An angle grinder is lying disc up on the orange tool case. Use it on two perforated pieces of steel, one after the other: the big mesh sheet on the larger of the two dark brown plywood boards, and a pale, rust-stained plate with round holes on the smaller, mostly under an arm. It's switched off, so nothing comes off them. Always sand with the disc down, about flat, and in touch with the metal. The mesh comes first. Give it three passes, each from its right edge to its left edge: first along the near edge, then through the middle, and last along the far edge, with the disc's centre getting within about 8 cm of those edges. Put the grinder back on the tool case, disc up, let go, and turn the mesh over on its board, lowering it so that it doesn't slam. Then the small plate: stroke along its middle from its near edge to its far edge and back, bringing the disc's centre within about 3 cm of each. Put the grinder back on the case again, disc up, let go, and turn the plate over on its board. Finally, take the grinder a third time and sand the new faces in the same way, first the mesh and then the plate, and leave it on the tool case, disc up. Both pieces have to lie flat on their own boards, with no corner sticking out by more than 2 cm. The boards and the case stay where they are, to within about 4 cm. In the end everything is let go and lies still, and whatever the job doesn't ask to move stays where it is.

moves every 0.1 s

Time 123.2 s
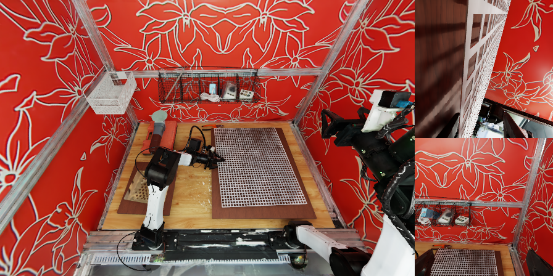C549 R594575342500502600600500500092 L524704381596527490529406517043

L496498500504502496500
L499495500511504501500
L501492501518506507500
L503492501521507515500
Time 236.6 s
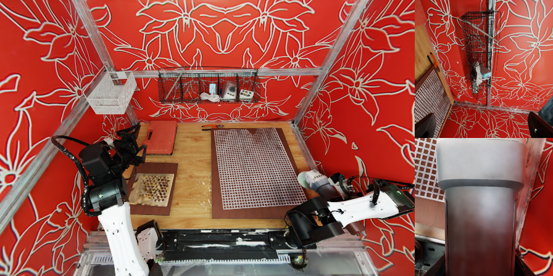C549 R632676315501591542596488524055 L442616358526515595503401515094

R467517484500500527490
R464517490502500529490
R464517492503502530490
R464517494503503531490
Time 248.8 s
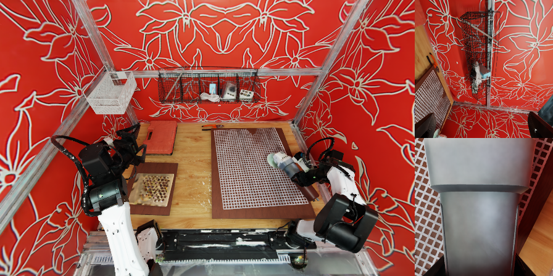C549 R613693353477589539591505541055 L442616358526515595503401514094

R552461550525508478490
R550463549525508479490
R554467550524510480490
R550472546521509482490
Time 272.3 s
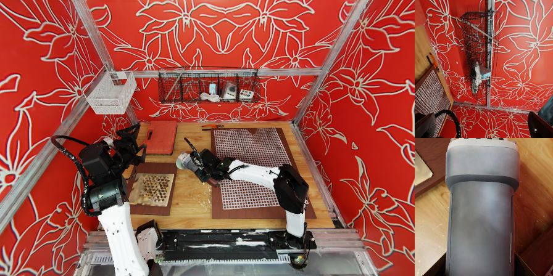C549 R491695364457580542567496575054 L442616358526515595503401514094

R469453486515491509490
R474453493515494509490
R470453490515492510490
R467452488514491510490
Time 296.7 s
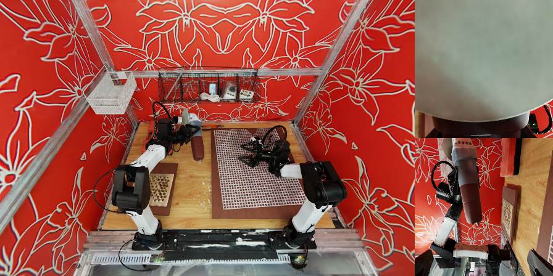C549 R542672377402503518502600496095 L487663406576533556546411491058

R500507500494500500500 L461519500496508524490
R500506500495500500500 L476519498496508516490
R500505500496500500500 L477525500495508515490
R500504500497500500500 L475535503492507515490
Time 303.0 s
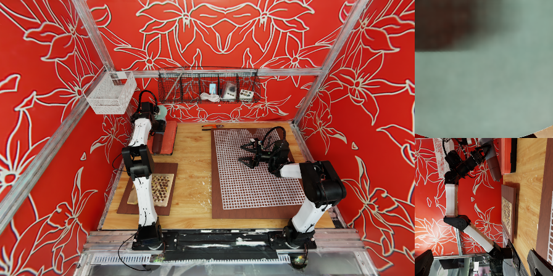C549 R542674377402504518502600491095 L427691438504584553600498495057

L500555492487501498490
L500550490488500498490
L499543488488500498490
L498530487490500499490
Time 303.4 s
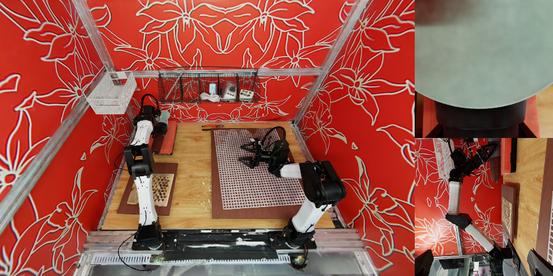C549 R542674377402504518502600491095 L428698438506586551600497494057

L499524487491500499490
L500523488491500499490
L501522488491500499490
L501522488491500499490
L501522488491500499490
L501521488491500499490
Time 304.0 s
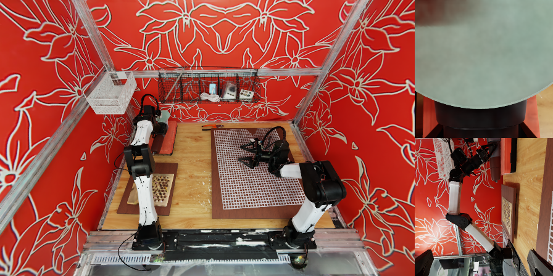C549 R542674377402504518502600491095 L428698438506586551600497493057

L501521489492500499490
L501521489492499499490
L500521489492499499490
L505515488493501497537
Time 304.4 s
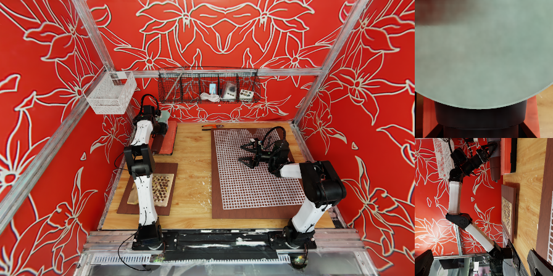C549 R542674377402504518502600491095 L428698438507586551600496493060

L508510488495502495537
L507500481494502496531
L503487475495501497500
L499468471497500499500
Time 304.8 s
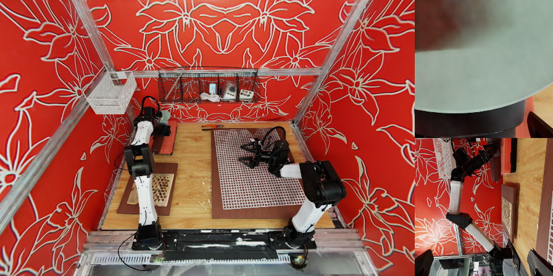C549 R542674377402504518502600491095 L430701436512587547599492490093

L497454465
L497441464
L498435464
L500440464
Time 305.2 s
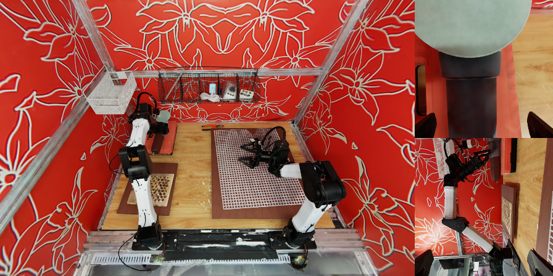C549 R542674377402504518502600491095 L430688430512587548599492490093

L501449464
L500464471
L499474477
L498479482
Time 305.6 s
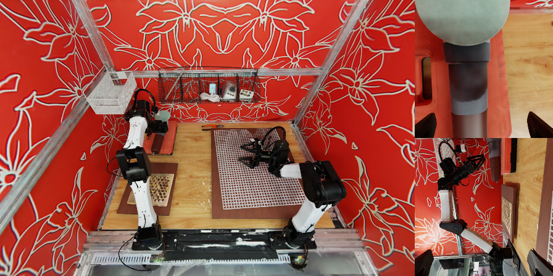C549 R542674377402504518502600491095 L431682426513588547599491490093

L497481484
L497480486
L497479487
L497481488
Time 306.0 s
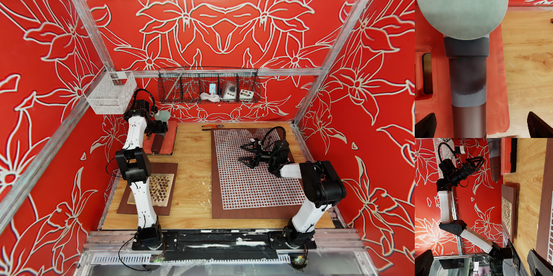C549 R542674377402504518502600491095 L431681424513588546599491490093

L497486492
L498494496
L498503499
L499507500
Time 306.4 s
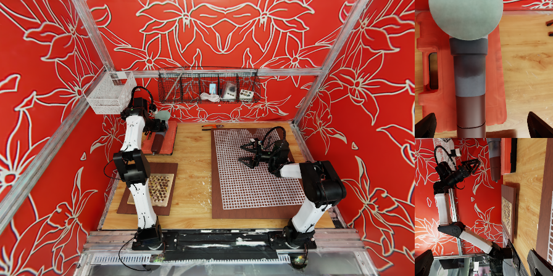C549 R542674377402504518502600491095 L430675422512587547599492490093

L499506501
L499506502
L500506502
L500506502
L500505502
L500505502
L500505502
L500505502
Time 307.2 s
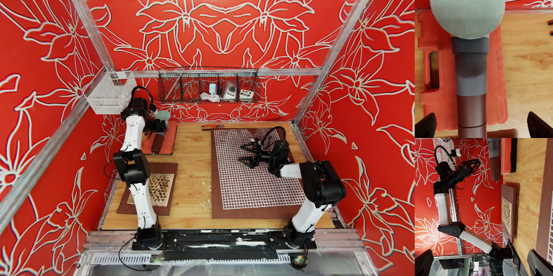C549 R542674377402504518502600491095 L430676421511588547599492491093

L500505502
L500503502
hold
hold
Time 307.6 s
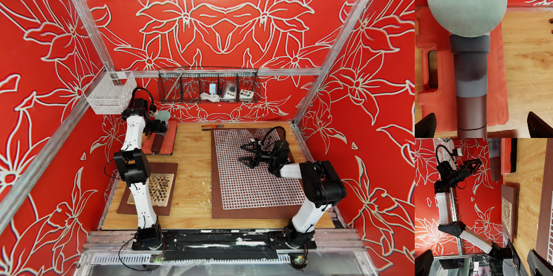C549 R542674377402504518502600491095 L430677422511588546599492491093

L501498501
L501498501
hold
hold
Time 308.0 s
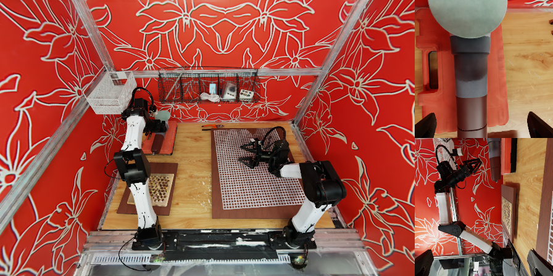C549 R542674377402504518502600491095 L430677422511588546599492491093

hold
hold
hold
hold
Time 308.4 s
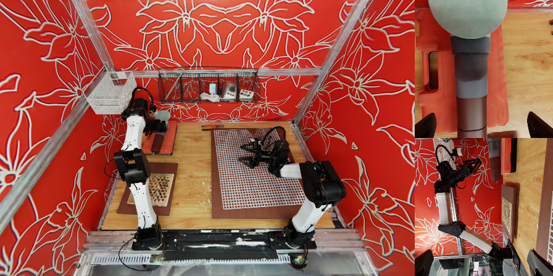C549 R542674377402504518502600491095 L430677422511588547599492491093

hold
hold
hold
hold
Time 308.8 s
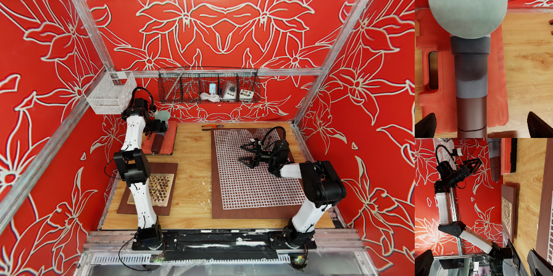C549 R542674377402504518502600491095 L430677422511588547599492491093

done
